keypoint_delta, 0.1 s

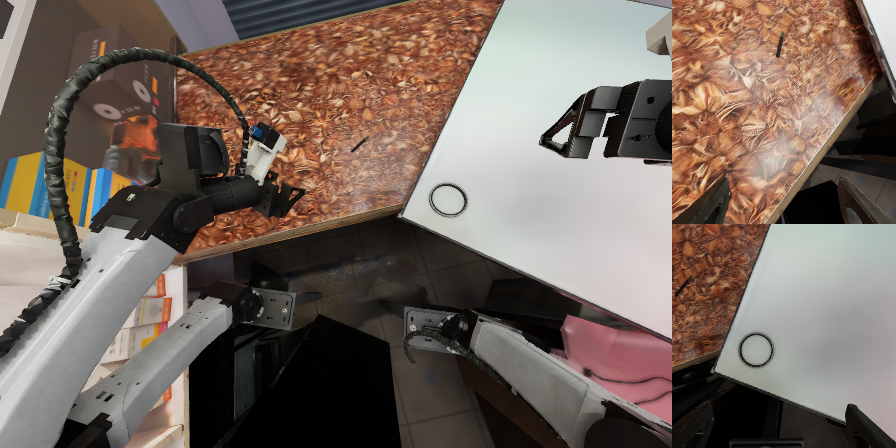R 301 253 178, 6 89 46, 99 0 -14, 93. L -134 407 213, 48 73 49, 81 -14 -58, 77. Camera 567, -7 95 29, 100 7 0

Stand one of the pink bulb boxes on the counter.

R500500500 L475503480501504494492506497
